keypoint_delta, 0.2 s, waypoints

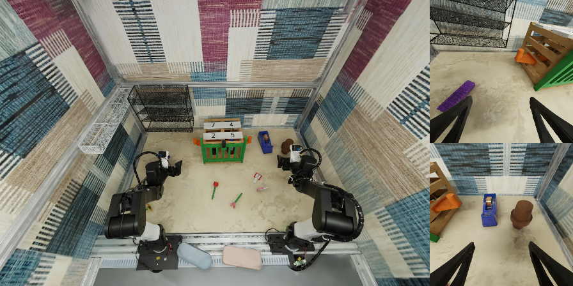R 389 776 532, -6 39 92, 100 3 5, 87. L -259 785 514, 25 34 91, 97 -12 -22, 93. Camera 897, -2 77 64, 100 2 0

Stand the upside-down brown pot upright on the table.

R526484527495538472481538484
